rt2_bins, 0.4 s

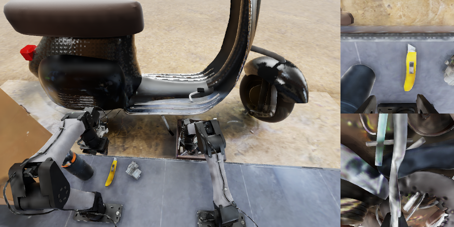R 403 -141 26, -2 0 -100, -71 -70 1, 8. L 226 300 290, -4 -1 -100, 0 -100 1, 52. Camera -87 -55 974, 65 4 -76, 6 -100 0

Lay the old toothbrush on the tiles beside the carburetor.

0 127 128 171 128 128 128 255 128 128 127 127 129 128 111
